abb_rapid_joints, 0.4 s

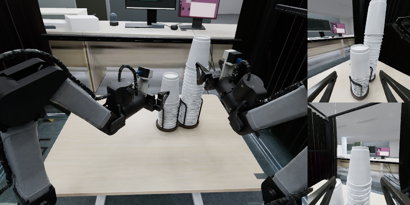R joints 18 81 27 76 0 1, 377 -190 322, 88 28 38, 31 -95 -2, 93. L joints -40 98 42 56 0 -1, 372 -4 223, 76 -64 -1, -64 -76 1, 93. Camera -236 35 571, 83 -4 -56, -4 -100 2
T_ROB_R: MoveAbsJ [17.8,81.2,27.1,76.3,0.3,1.3], vmax, fine, tool0;
T_ROB_R: g_MoveTo 93.2;
T_ROB_L: MoveAbsJ [-40.4,98.4,42.3,55.8,-0.2,-0.6], vmax, fine, tool0;
T_ROB_L: g_MoveTo 93.2;

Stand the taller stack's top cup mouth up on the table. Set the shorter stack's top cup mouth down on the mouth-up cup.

T_ROB_R: MoveAbsJ [17.3,93.3,35.5,81.7,0.1,2.0], vmax, fine, tool0;
T_ROB_L: MoveAbsJ [-40.9,107.3,54.0,52.2,-0.3,-0.9], vmax, fine, tool0;
